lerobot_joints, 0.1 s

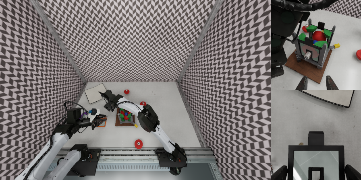R joints 53 139 123 -39 4 -5, 373 177 92, 39 42 -82, 81 -57 9, 83. L joints 2 47 26 -26 58 38, 203 169 185, 39 -84 -37, -90 -44 6, 26. Camera -45 -55 799, 63 1 -77, 0 -100 -1
{"right_j1.pos": 53.4, "right_j2.pos": 139.2, "right_j3.pos": 122.8, "right_j4.pos": -39.0, "right_j5.pos": 4.2, "right_j6.pos": -5.2, "right_grip.pos": 90, "left_j1.pos": 1.7, "left_j2.pos": 46.6, "left_j3.pos": 26.3, "left_j4.pos": -26.0, "left_j5.pos": 58.0, "left_j6.pos": 38.2, "left_grip.pos": 28}

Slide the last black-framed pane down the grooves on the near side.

{"right_j1.pos": 53.4, "right_j2.pos": 129.8, "right_j3.pos": 116.5, "right_j4.pos": -32.1, "right_j5.pos": 8.1, "right_j6.pos": -6.4, "right_grip.pos": 78, "left_j1.pos": 0.0, "left_j2.pos": 47.0, "left_j3.pos": 29.0, "left_j4.pos": -26.3, "left_j5.pos": 56.2, "left_j6.pos": 34.9, "left_grip.pos": 29}
